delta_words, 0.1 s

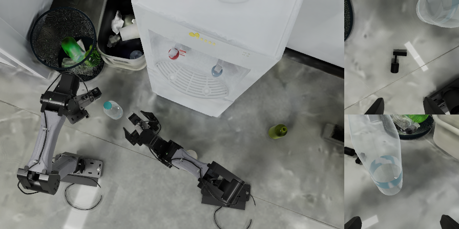R -147 1347 157, -61 52 60, 72 4 70, 91. L -349 1265 189, -1 100 5, 55 5 -83, 47. Camera 1447, 0 99 14, 100 0 0

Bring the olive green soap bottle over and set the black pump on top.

R right 75 up 41 near 2 tipnear 3 cw 11 tipright 3 open 1 L left 56 down 45 away 18 tipaway 3 cw 1 tipleft 10 close 1
